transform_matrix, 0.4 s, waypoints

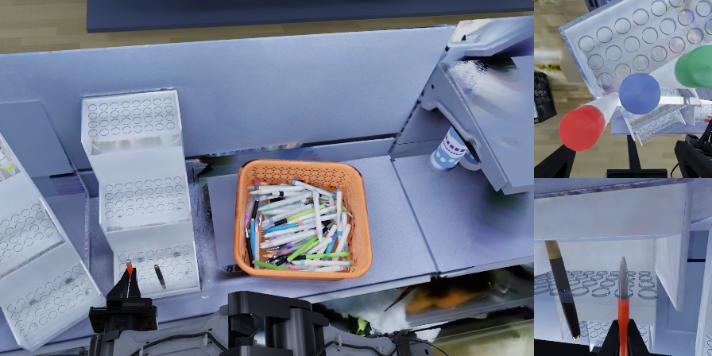R 228 112 97, 96 -14 -23, 15 99 3, 8. L 270 357 302, 43 -1 -90, -1 -100 1, 92. Camera -75 7 893, 49 -18 -85, -20 -97 9
right matrix: -0.228 0.153 0.962 0.228 0.064 0.988 -0.142 0.112 -0.972 0.029 -0.235 0.097; gripper: 0.008
left matrix: 0.902 -0.006 0.432 0.270 0.000 -1.000 -0.014 0.357 0.432 0.012 -0.902 0.302; gripper: 0.092

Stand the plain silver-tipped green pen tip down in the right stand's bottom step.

right matrix: -0.228 0.153 0.961 0.228 0.056 0.988 -0.144 0.111 -0.972 0.021 -0.234 0.097; gripper: 0.021
left matrix: 0.902 -0.007 0.432 0.270 0.000 -1.000 -0.014 0.357 0.433 0.013 -0.902 0.302
